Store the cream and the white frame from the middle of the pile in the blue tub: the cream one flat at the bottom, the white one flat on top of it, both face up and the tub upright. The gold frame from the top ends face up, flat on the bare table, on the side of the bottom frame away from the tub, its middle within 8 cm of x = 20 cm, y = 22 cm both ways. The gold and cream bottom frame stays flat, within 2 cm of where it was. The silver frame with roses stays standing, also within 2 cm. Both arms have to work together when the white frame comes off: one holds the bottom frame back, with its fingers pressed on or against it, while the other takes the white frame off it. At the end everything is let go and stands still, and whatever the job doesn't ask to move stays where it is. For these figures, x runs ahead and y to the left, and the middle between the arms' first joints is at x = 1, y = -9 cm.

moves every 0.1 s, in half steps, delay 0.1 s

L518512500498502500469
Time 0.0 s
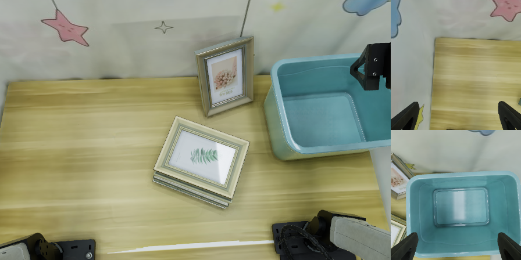C571 R585605309497588548600500506094 L407604294494588547600501509094

L539522499494506501469
L573542497490510500484
L598548495490510502500
L614556494491510504500
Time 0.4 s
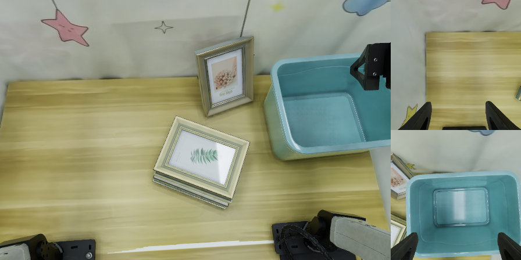C571 R585605309497588548600500506094 L419612294499592539600501500065

L618556495493506504500
L616558497493504504500
L617562501493502504500
L618568505491502504500
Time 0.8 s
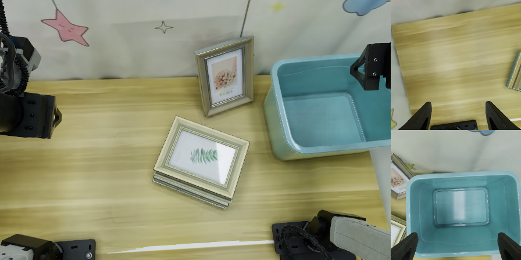C571 R585605309497588548600500506094 L438621291502595532599502488065

L623576508488502503500
L625578507488502503500
L627576507490504502500
L629576506490506500500
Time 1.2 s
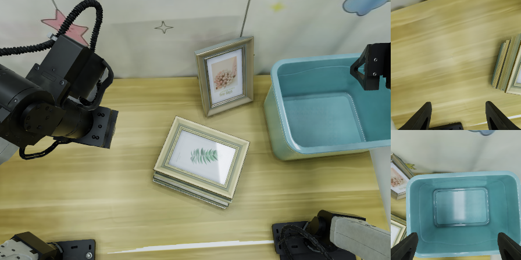C571 R585605309497588548600500506094 L463636290502598521597503478064

L631578506490508500500
L625568507489508498500
L623554508493510496500
L598532508496506493500
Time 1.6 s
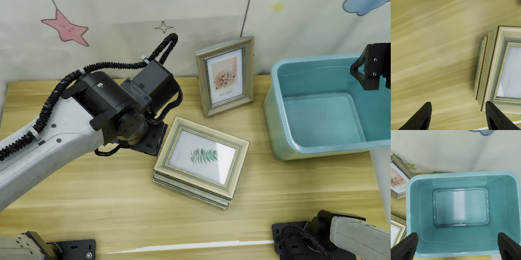C571 R585605309497588548600500506094 L481650290499599514595505470065

L577520502496504493500
L547506499496500493500
L529500499496500493500
L518496498497498495500
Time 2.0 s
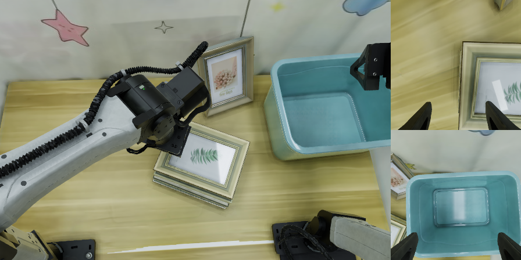C571 R585605309497588548600500506094 L489654291501599513595504468064

L516496496
L514496497
L514496497
L514496497
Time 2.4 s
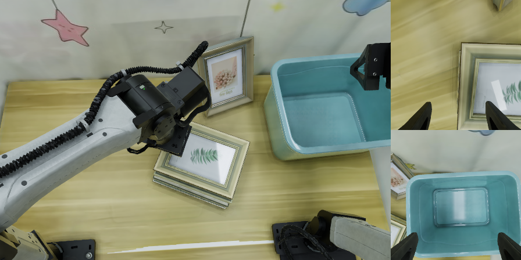C571 R585605309497588548600500506094 L489653291501599513595503468064

L514496497
L514496497
L514496497
L511498495
L506500492
L503502493
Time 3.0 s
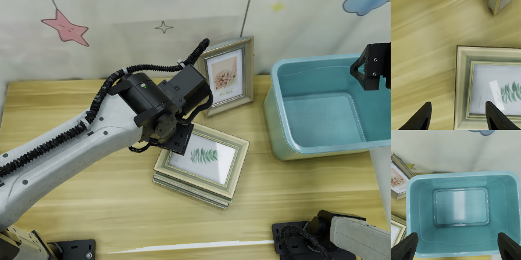C571 R585605309497588548600500506094 L491653291503599513595501469064

L501500496
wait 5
L499502496
L497502497
hold
hold
L497502497
hold
L499506496
L499512494499502502500
L499514494
L498520492500504502500
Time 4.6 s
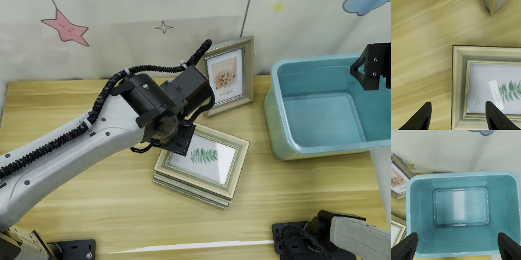C571 R585605309497588548600500506094 L492653291503599513595501468064

L498524492
L496524493
L499522494500504500500
L499524496
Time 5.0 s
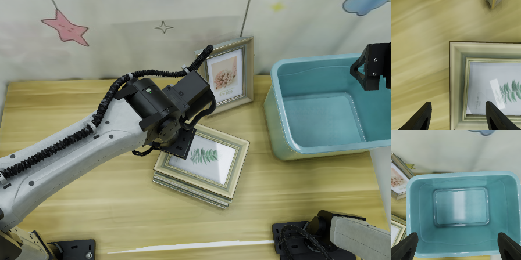C571 R585605309497588548600500506094 L492655290503599512594501467064

L499522494
L499522494
L499524496
L497524497
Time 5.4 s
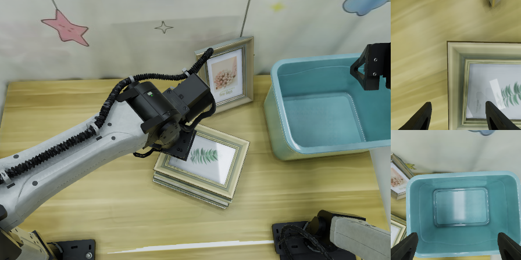C571 R585605309497588548600500506094 L492657290503599512594501467064

L497524497
L498526499
L497526497
L495528497
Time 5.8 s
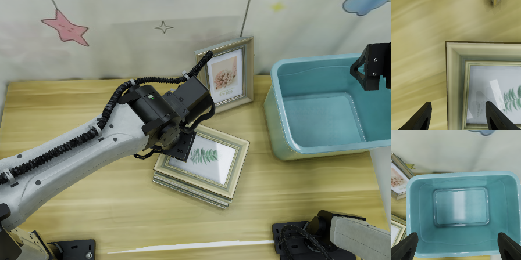C571 R585605309497588548600500506094 L492659290503599512594501467064

L495530497
L495528497
L497528497
L497528497
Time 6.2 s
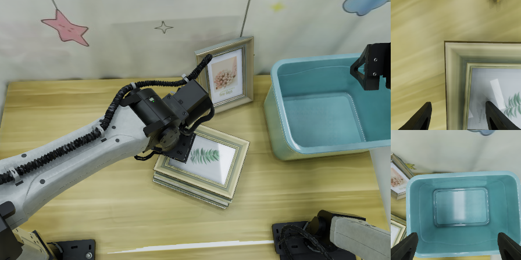C571 R585605309497588548600500506094 L492661290503599512594501467064

L500500500500500500500
L500500500
hold
hold
L500500502500500500460
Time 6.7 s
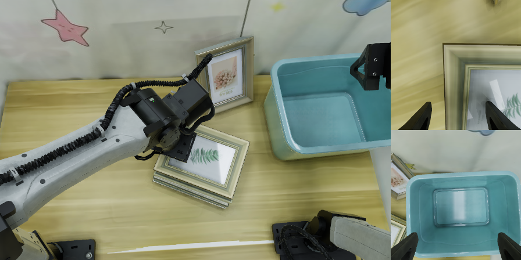C571 R585605309497588548600500506094 L492661290504599513594500467064

L500500500500500500460
L500502500500500500460
L500502500500500500474
L500502500500500500475
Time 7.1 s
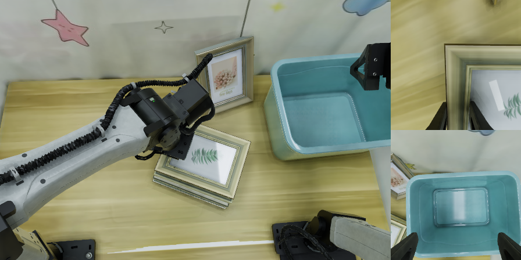C571 R585605309497588548600500506094 L493661290504599512594500467026

L500502500500500500475
L496488501500502502490
L492474500500504502490
L463466499
L436462499502504500490
L388462496
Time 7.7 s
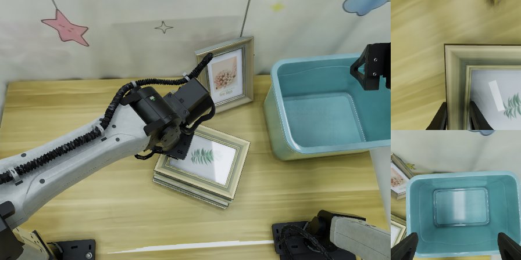C571 R585605309497588548600500506094 L491660289503599511594501466026

L349458495
L330464493503504497490
L333474490503508497490
L338490485503512493490
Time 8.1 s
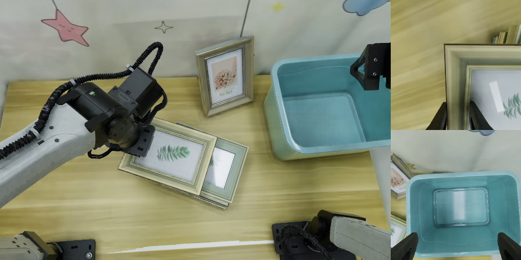C571 R585605309497588548600500506094 L469657290502599512596501470026

L341500480500516492490
L345508481502518491490
L351512486504520493490
L357522485505522497490
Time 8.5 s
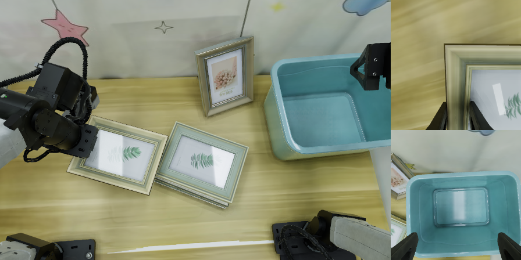C571 R585605309497588548600500506094 L440658288503600509597499474026

L359528488508522498490
L375530493510524500490
L388528496512524499490
L422532500510524498490
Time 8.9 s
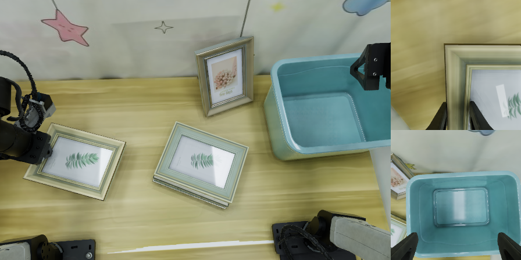C571 R585605309497588548600500506094 L413664285503600509597500474026

L449542500507522496490
L479550499505520497490
L496554499505514497490
L500544500507510496490
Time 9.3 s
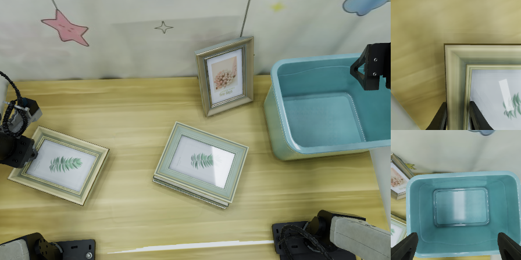C571 R585605309497588548600500506094 L407671285503600509595500467026

L501536504507506496490
L499528504507504496490
L500526502507504496490
L501520498505504495490
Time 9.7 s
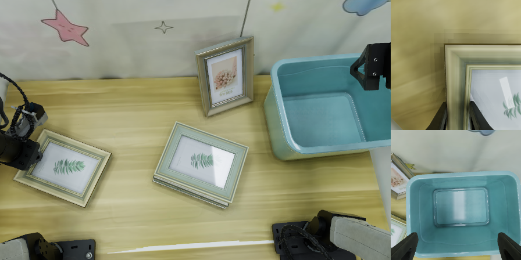C571 R585605309497588548600500506094 L407676286504599510594500466026

L501514494
L498510492
L500510490
L499510488
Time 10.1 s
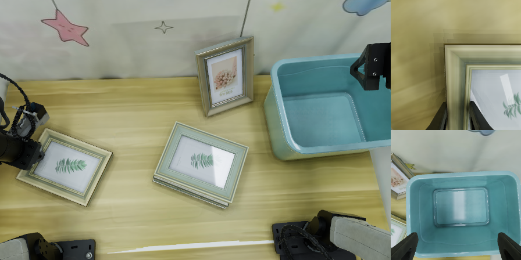C571 R585605309497588548600500506094 L407676287505599512594500465026

L499510488
L499510486
L499510486
L499510486
L499510486
L499510486
L499510486
L499508486
L499508488
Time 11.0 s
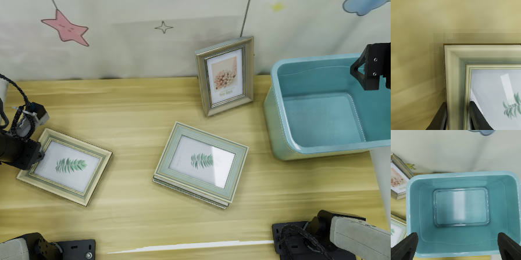C571 R585605309497588548600500506094 L407676287505599512594499465026

L499510486
L499500486
L499492488
L499492486498500500519
L497492488500500500519
L497492488500500500516
L500492490
L502492491
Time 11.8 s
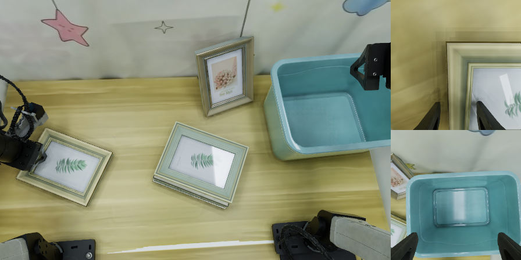C571 R585605309497588548600500506094 L407676286505599512594499465043

L502492491
R484510485496502501469 L502470491
R467522473493506504469 L502450491
R435542443483512506484 L502416491
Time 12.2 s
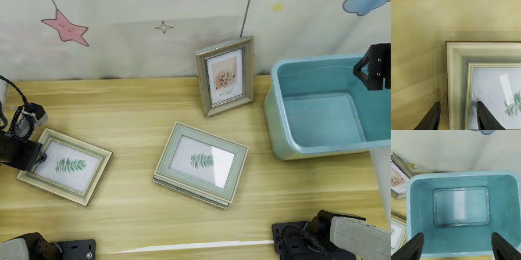C571 R583607308496589545600501506064 L407676286506599511594498465043

R416550421481518507500 L500388498
R403558402475526508500 L499394496
R404566391471534507500 L505414485
R408572388466542506500 L509450475493502497500
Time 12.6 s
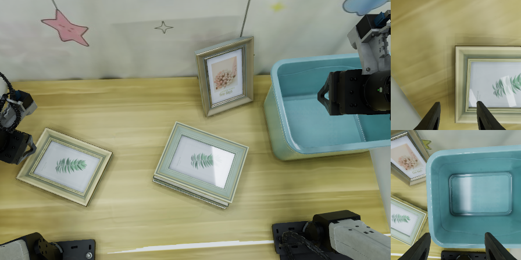C571 R564617296492593535600506506064 L406662288504599515594501465043

R412578387464546502500 L507468476494502499500
R419584394465548498500 L504476483
R423590401468548495500 L502474489
R426606421477546491500 L501474494
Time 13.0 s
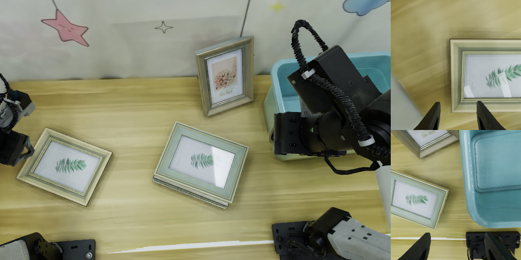C571 R548628280493598520600508497064 L407661286506599511594498465043

R422620440485544489500 L499474496
R427622460492544492500 L499474496
R430616473499546494500 L499474496
R447588486501542498500 L499474496
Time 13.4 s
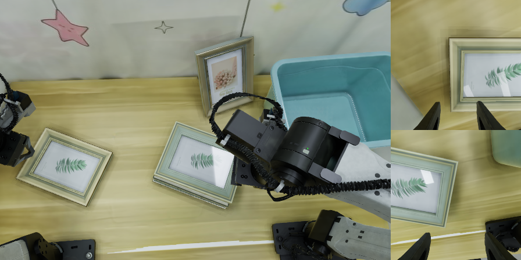C571 R534650267502600507598500480064 L407661286506599510594498465043

R459566491502536500500 L499474496
R479534499504526501500 L499474496
R494518499504516499500 L498478499
R505508497501510496500 L498486499
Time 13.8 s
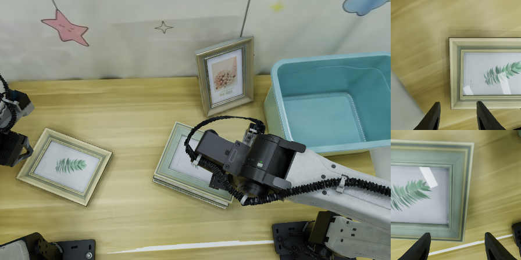C571 R528657267500600508595502469064 L407659286505599512594499465043

R511508495501506494500 L500496498
R515506494500504492500
R515506494498502490500
R517506494498502490500
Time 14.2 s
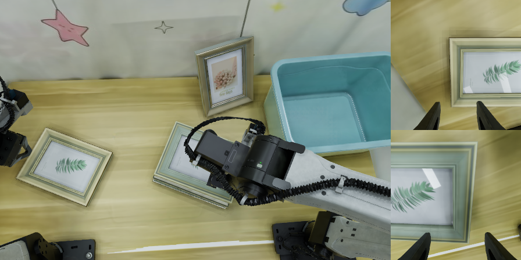C571 R527658267499600509594504466064 L407658286505599512594499465043

R517506494498502490500
R517506494500502490500
R517506494500502490500
R517506494498502490500
R517506494498500490500
R517506494498500490500
R517506494500500490500
R517506494498500490500
R517506494498500490500
R517506494500500490500
R517506494498500490500
R517506494498502490500
R517506494498500490500
R517506494500500490500
R517506494498500490500
R517506494498500490500
R517506494498500490500
R517506494500500490500
R517512492498502490500
R517516494498502490500
R517522492498502490500
R513524495500502492500
